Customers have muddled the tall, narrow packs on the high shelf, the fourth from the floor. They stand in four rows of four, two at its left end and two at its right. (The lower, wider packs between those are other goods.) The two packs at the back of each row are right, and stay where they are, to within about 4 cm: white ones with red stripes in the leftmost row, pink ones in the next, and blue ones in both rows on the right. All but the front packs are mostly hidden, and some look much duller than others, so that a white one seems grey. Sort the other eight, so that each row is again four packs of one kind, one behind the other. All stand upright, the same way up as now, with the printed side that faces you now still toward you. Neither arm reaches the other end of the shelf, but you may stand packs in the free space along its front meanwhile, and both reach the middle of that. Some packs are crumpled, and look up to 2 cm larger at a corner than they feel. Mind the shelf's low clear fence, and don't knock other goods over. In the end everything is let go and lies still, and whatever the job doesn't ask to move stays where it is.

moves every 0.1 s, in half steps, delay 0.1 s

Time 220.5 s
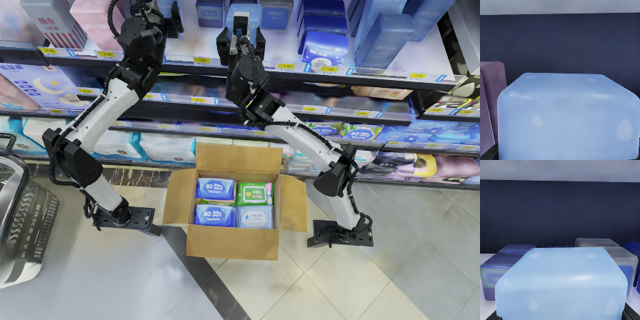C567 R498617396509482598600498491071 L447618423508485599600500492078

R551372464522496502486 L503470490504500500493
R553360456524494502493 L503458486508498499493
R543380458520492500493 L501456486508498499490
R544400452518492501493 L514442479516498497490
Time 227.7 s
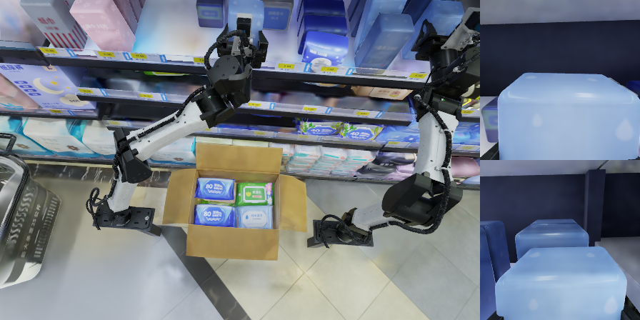C567 R627617402510482598599503490070 L503618397508484598600502493077

R486508501
R486508501
R486508501
R490506499
R492508499
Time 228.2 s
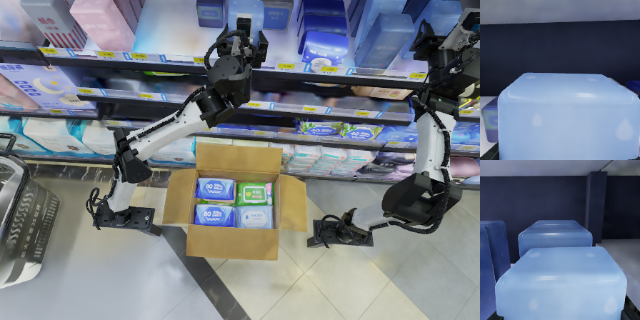C567 R626617403511481598599501489070 L503618397508484598600502493077

R494506497
R496506496
R496506496494498502490
R496506498494498502490
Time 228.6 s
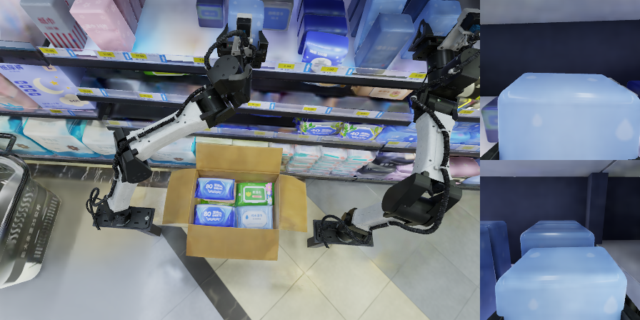C567 R626618403510480597599501489070 L503618397508484598600502493077

R498506498
R498506498
R500506500
R500506500
R500506502
